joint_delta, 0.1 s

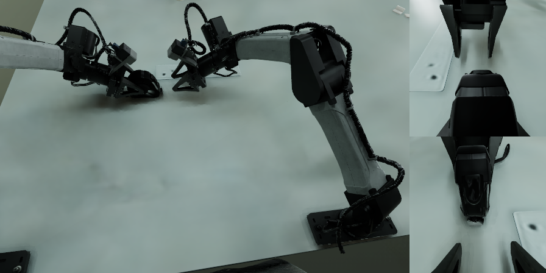R joints 26 149 118 -25 -48 -46, 477 -25 36, 1 84 -54, 100 -2 -1, 55. L joints -19 142 102 -16 58 50, 465 85 38, -1 -90 -43, -100 0 3, 45. Camera -90 1 566, 55 -14 -83, -14 -99 7

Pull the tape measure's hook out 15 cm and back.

R499499499500493499499 L503523517511504507455
